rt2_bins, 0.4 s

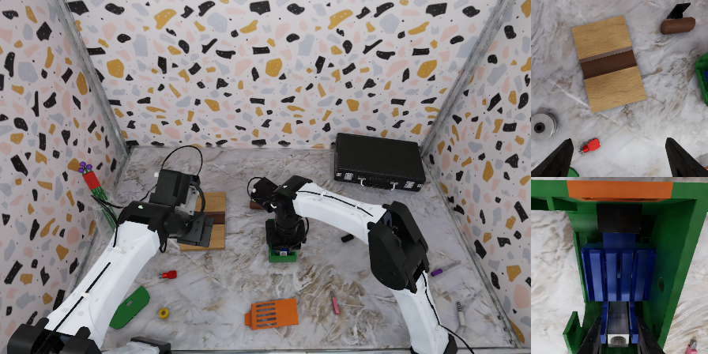R 298 7 63, 1 -1 -100, 3 -100 1, 30. L 293 245 168, 51 -10 -86, -19 -98 0, 88. Camera -136 88 848, 66 -4 -75, -2 -100 3

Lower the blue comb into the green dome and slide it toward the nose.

0 128 128 128 128 128 128 255 128 128 128 128 128 128 28
